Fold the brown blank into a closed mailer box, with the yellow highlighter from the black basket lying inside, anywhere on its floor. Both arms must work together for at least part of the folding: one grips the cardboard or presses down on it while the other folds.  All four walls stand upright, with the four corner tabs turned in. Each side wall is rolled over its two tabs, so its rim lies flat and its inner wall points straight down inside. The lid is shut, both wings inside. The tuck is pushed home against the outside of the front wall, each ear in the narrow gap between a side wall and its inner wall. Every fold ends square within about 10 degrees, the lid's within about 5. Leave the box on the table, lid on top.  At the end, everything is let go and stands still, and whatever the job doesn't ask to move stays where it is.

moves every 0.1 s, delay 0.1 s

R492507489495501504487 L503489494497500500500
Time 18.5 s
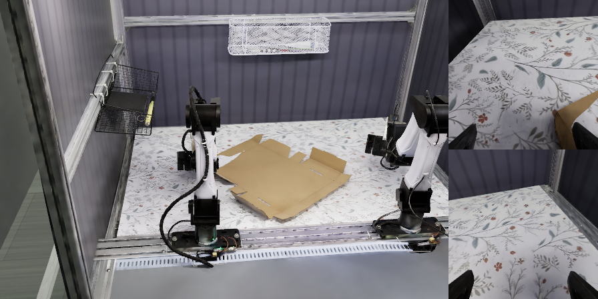C530 R643700606513536593599505485094 L466716602462545581593516535093

R484515478490503508487 L506479488493500500500
R480518473488504511493 L507471486493499500500
R477512471486505515487 L517471488492502500500
R477509470483507518487 L525479490490505500500
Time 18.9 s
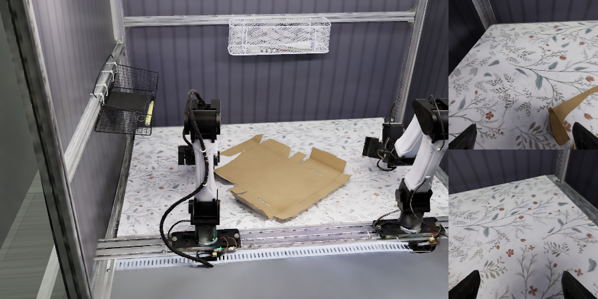C530 R637702602509542590598510486079 L468708599463547580593516533093

R483507476486507515493 L522491490490505500500
R483504479486507516487 L526500489488506499490
R482505479485507516487 L531508489486508499490
R481501480487506516493 L533507491487508499495
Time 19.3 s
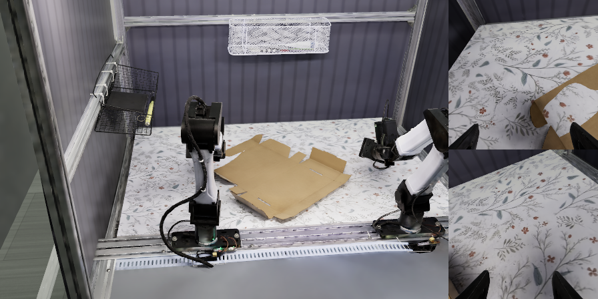C530 R629703595504554584596523481060 L477705597470554579595518524086

R479497479488506516486 L536504492488510499494
R479498478488507517487 L538503492489510499494
R481499479489506515493 L536502492490510498500
R481498478489506515487 L538503492489510498494
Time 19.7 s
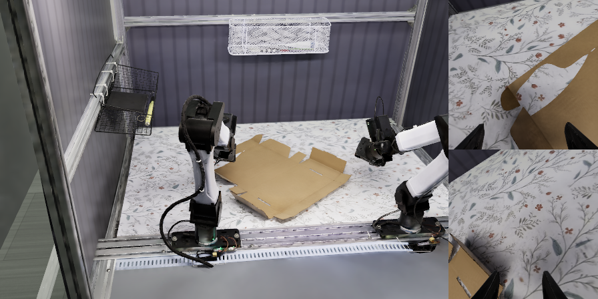C530 R621703589495563577591535477044 L489707594479564574597520510078

R480498477489506516487 L538505491488511498494
R481497479491505514494 L536506492488510498500
R480497479491505515500 L538509491487511499494
R479499477490505516500 L539512490485511499494
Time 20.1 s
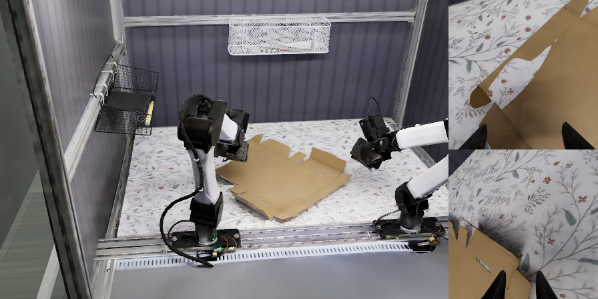C530 R614704582488569571585544471031 L502708593489570570598519496071

R479498479491504515500 L537510490486510499500
R478498478490504516500 L538510489486511499494
R478498476490504517500 L539510488485511499494
R479498478491504515500 L536510488486510500500
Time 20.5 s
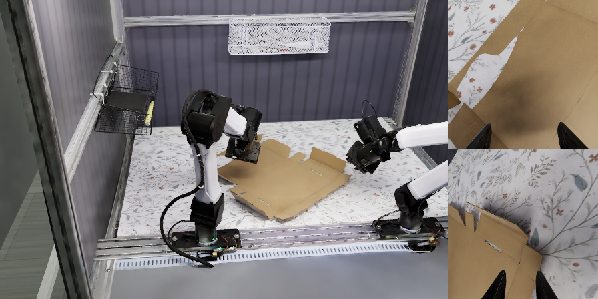C530 R608706575480574565577552464031 L515710591498579562597517481063

R479499476491504516500 L537510488486511500494
R478502475490504516500 L538511486485512500494
R481502476490504515500 L535510487486511500500
R481506474489504515500 L537510487485511500493
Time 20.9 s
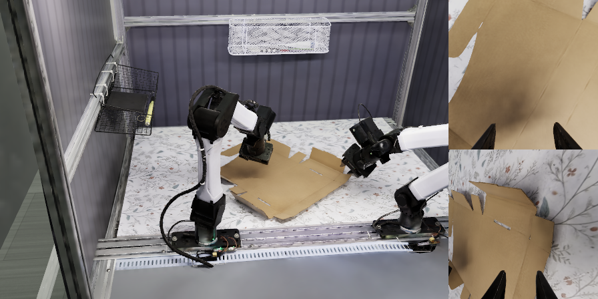C530 R600706568469574559568561459031 L527713588506585552594513467056

R483509474488504514500 L535510486485511500494
R484511473489504513500 L534510486485511500500
R492509481491504509500 L521509487489508501500
R494508484493503507500 L517507489491506501494
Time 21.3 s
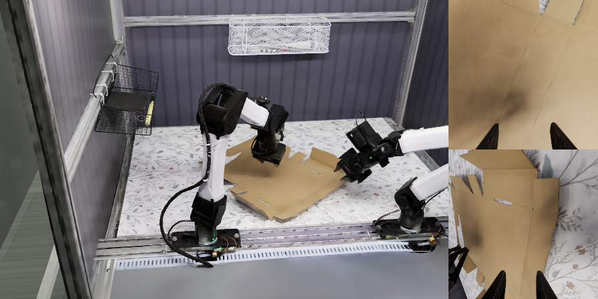C530 R594708561460575553559565452031 L539714586513590541590507456050

R495506487494501505500 L515506492492505501494
R495507485495500504500 L517504495493505501500
R495506487496499504500 L516504495494505501500
R496505489497500503500 L512504494495505501500
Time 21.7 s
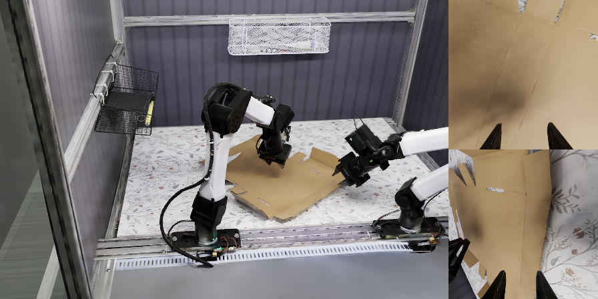C530 R592710558456575549555566448031 L544715586515592536588505452044

R497504491497500503500 L510504494495504502500
R496504492498500502500 L510504495496504502500
R497504492498500502500 L510504496496504502500
R497504492498499502500 L510504496496504501500
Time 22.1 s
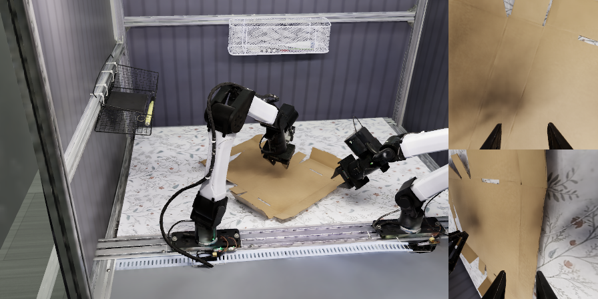C530 R590711555454575547554566447031 L547716585516593534586504450044

R499503494 L507504496496503501500
R500503496 L504504496496503502500
R500502497 L502503495497502502500
R501502498 L502503495497502502500
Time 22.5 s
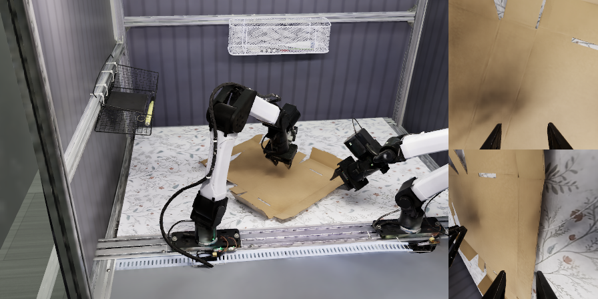C530 R589712554453575546553566447031 L550716585517593532585502448044

R501502497 L501503495497502502500
R501502497 L501503495497502502500
R501502498 L501502496
R502501499 L500502497
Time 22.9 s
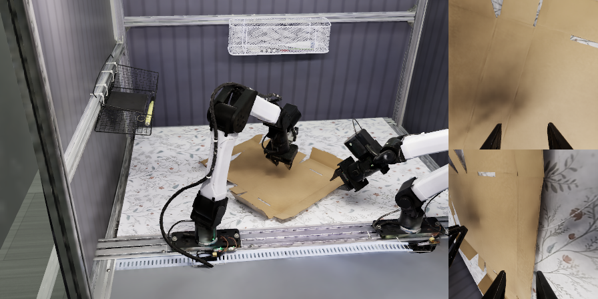C530 R589712553452575546553566447031 L550716585516594530585502447044

hold
hold
hold
R501502499
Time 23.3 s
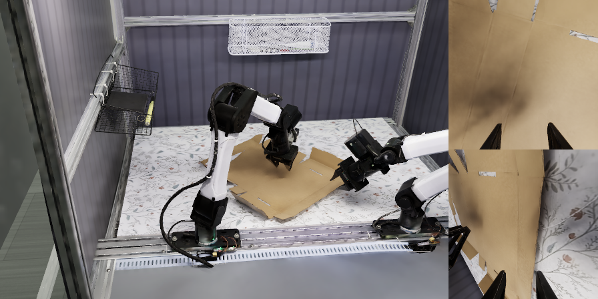C530 R589712553452575546552567447031 L550717584516594529584503446044

R501502499
R501501499
hold
R494509500500501501500 L503510501501500499500
R488514500501502502500 L505519501502501499500
R487513502502503503500 L505521501
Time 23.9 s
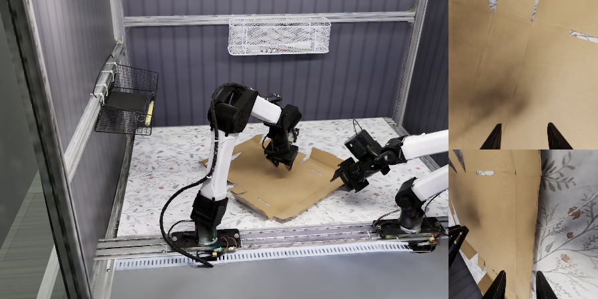C530 R589713552452575545553566447031 L550717584516594529584503446044

R489510504503503503500 L501524497
R491506506504504504500 L499520497500501500500
R491502507504503505500 L498516498
R494503506504502503500 L498513497
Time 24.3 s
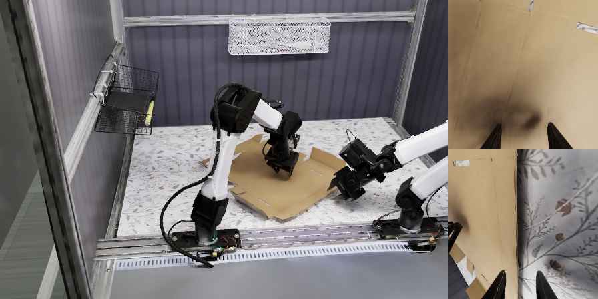C530 R587720551453577544554564445031 L551723584516594529584503445044

R495502507504502503500 L497512496499500501500
R496500507504502503500 L496510496
R497501506503502502500 L497509496
R498501505503502501500 L497508496
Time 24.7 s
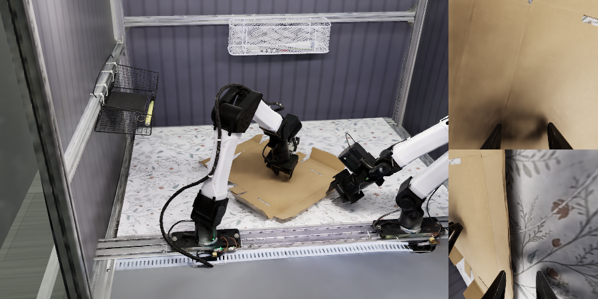C530 R587723551453576544553565445031 L551725583516595528584503445044

R500504504 L496508496
R501505503 L496508495499500501500
R503505502 L496507495
R504505501 L497507496
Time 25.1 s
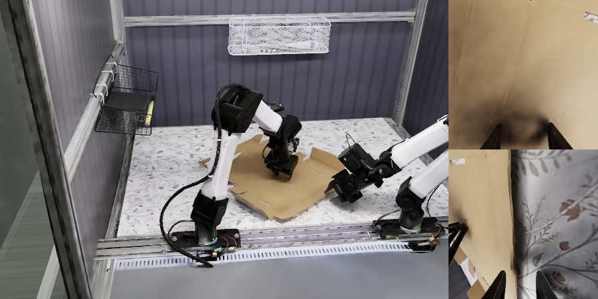C530 R585723552451574546551567446031 L550726583515595528584503445044

R505506500500501497500 L497507496
R505505500499501497500 L496506496
R505506500499501497500 L497506496
R505505499499501497500 L497506496
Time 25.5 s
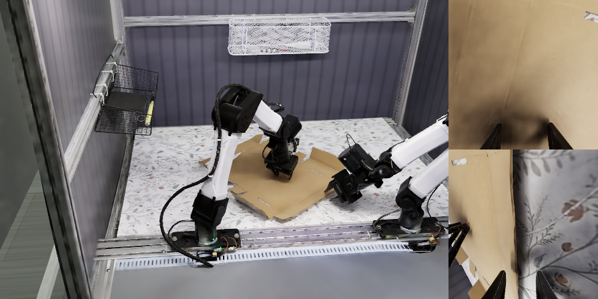C530 R585723552451573547550568446031 L550726583515595528584503445044

R505505499499501497500 L497506496
R505505499499500497500 L497506496
R505505499499500497500 L497506496
R505505499499500497500 L497506496
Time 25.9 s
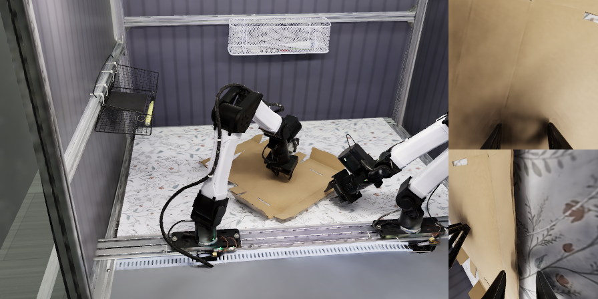C530 R585723552451573547550568446031 L550726583516595528584503445044

R504504498 L497506496
R504504498 L497506496
R503503499 L497506496
R503503499 L497506496
R502503499 L497506496
R502502499 L497506496
R502502499 L497506496
R502501499 L497506496
R502502499 L497506496
R502502499 L497506496
R502502499 L497506496
R502501499 L497506496
R502501500 L497506496
R502505499 L497506496
R502508499 L496506496
R502507499 L497506496
R502506499 L497506496
R502506498 L497506496
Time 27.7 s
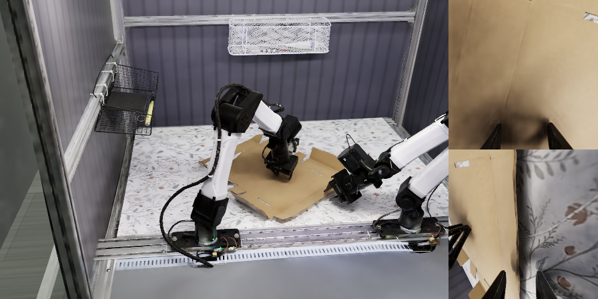C530 R585723553451573548550568447031 L550726583516595529584503445044

R502506497 L497506496
R502506497 L496506496
R502506497 L497506496
R502507497 L497506496
R502506497 L497506496
R502506497 L496506496
R502507496 L497505496
R502507496 L497506496
R502506496 L497506496
R502506497 L496506496
R500500497 L495507494497500502500
R498493498499499501500 L494509492496500503500
R496494501 L494509493496500503500
R494498505 L494509493496500503500
R490498507 L494509493497500503500
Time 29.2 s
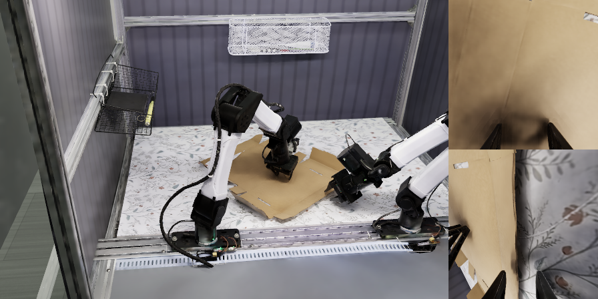C530 R586723553453574548551567447031 L550726583516594529584503445044

R486495511 L495509493496500503500
R486497509499498502500 L494509493496500503500
R487499508498498501500 L494509493496500503500
R485492509499498502500 L494509493496500503500
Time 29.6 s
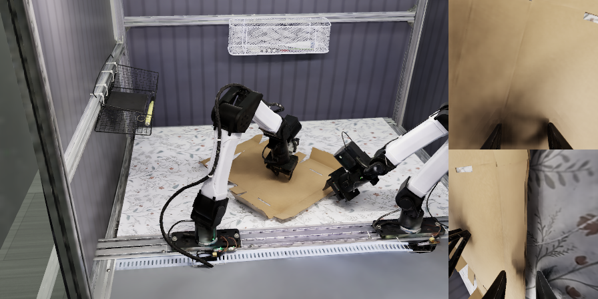C530 R584723556455575548553566446030 L550726583516594529584503445044

R482485510499497504500 L494509493497500503500
R480481513500497505500 L494509493496500503500
R477478516500498506500 L494509493496500503500
R474477519502498508500 L495509493496500503500
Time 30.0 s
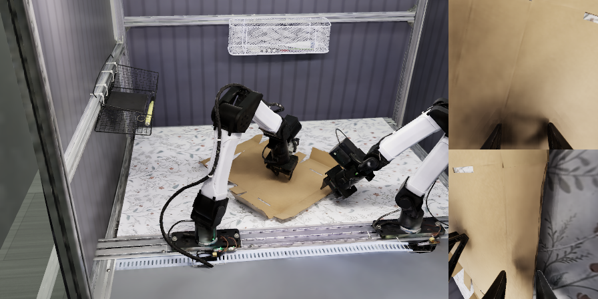C530 R583723557459579545556561444030 L550726583516594529584503445044

R470475521503498509500 L494509493496500503500
R468474522504499511500 L494509493496500503500
R466473523505499512500 L494509493496500503500
R468473521506499514500 L495508493497500503500
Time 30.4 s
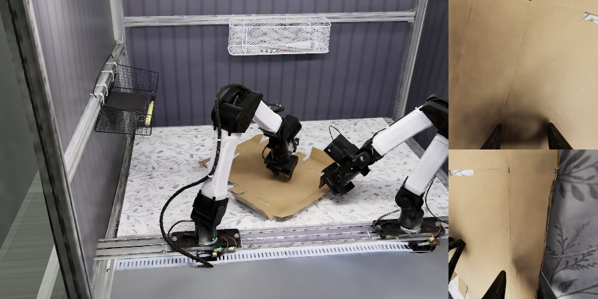C530 R582723560463583542559556442031 L550726583516594529584503445044

R470473518506499515500 L495508493497500503500
R471473516506499515500 L495508493496500503500
R471473516507499515500 L495508493497500503500
R471473516507499515500 L496508494497500502500
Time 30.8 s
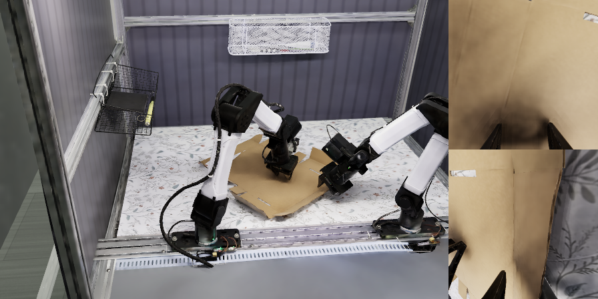C530 R582723560464583542559555442031 L550726583516594529584503445044

R471473516507499515500 L496508494497500502500
R472473516507499515500 L496508494497500502500
R474474516507499514500 L496508494497500502500
R477476514507499512500 L496508494497500502500
R483481511506499510500 L496508494497500502500
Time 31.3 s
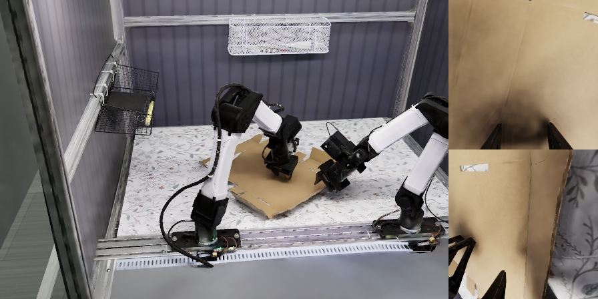C530 R578720562459581542557559442031 L550726583516594529584503445044

R498479499504498506500 L497505495
R509473489502496504500 L498502497499500501500
R519468481501494501500 L499499498
R520479481499495498500 L499499498
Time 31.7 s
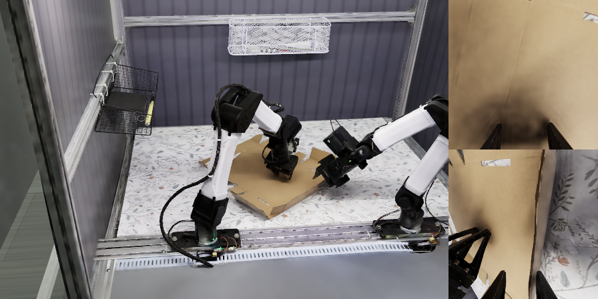C530 R577713562453576544554565446031 L550726583516594529584503445044

R527488490497495495500 L499495498
R532491499497495495500 L499490499
R531488503498495496500 L499488499
R528487508499495497500 L499486498
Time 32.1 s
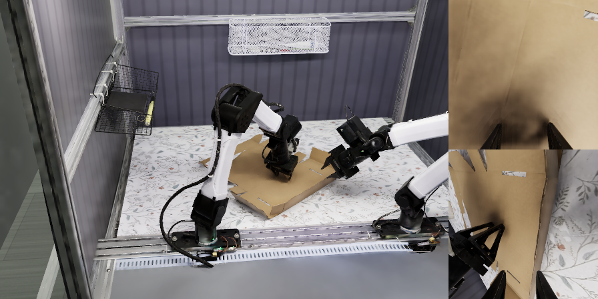C530 R584705562450574544553567448031 L550726583515595528583503445044

R527492513499494496500 L499484499
R530496519498495496500 L499481499500499500500
R521499512498495497500 L499481499
R518499512499492496500 L500468496502499499500
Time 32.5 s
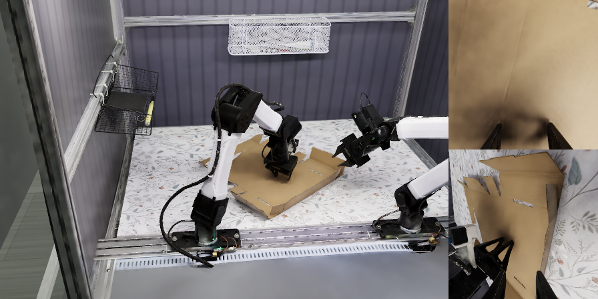C530 R594699571451573547552568448031 L549726581513596525583503445044

R518499515499489495500 L502455495505499496500
R521498519500490495500 L503446494507499495500
R519498523501486493500 L501447490508499493500
R516499522502480492500 L496454484508498493500
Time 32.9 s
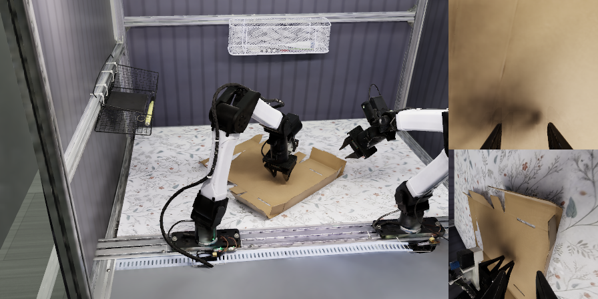C530 R601697579451574546556567452031 L547722576511597521583503444044

R510502514501483494500 L495466488507498494500
R510503514501481493500 L493471484506498495500
R510503516501478492500 L493471483507497495500
R514502525501477491500 L495471475506499496500
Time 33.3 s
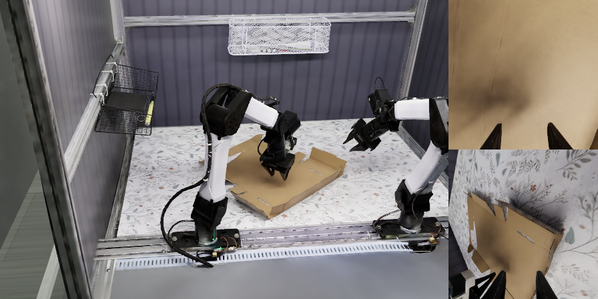C530 R606695588451575543565565461031 L544717570511597521582503443044

R516502527502476491500 L500470474505501497500
R514503523501474491495 L513472477503505498500
R513503521500474492495 L520477479500508500500
R513504519500474492500 L527479480499509501500
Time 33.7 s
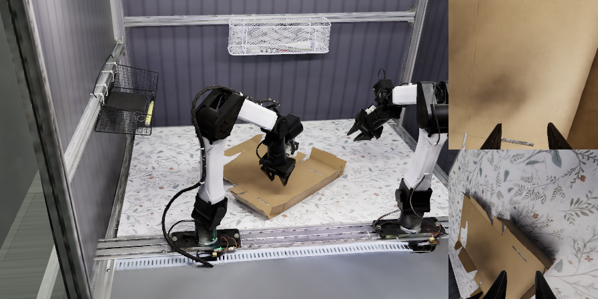C530 R612693604450579537578559480028 L543715556509598517579503438044

R511505514499476493500 L531478485499509500500
R507506506497480495500 L526480490500506499500
R504506501496485497500 L521482494500504498500
R502506499495489499500 L518482498501503496500
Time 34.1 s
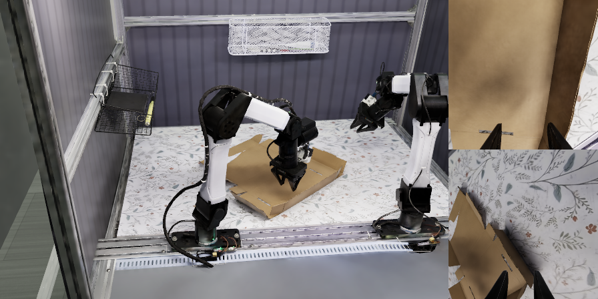C530 R617692614451581532585553497027 L549714550506599512571504430044

R501506498495492500500 L520481501502502495500
R501506498495494500500 L520481502503502494500
R500507496495495501500 L519481503504502494500
R500507496494496501500 L518481503504501494500
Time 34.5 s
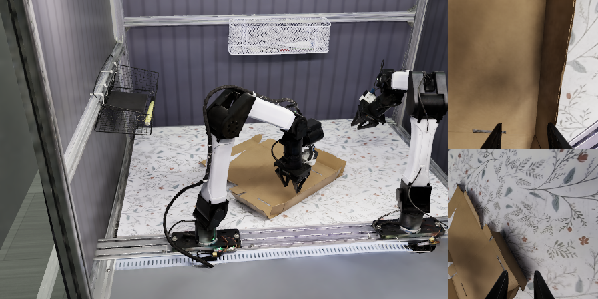C530 R618691619451582530587550506027 L552714547504600509568504427044

R500507497494496501500 L518481504504501494500
R500507497494497501500 L518481504504501494500
R500507496494497502500 L518481505503501494500
R499508493494498502500 L516482505503500494500
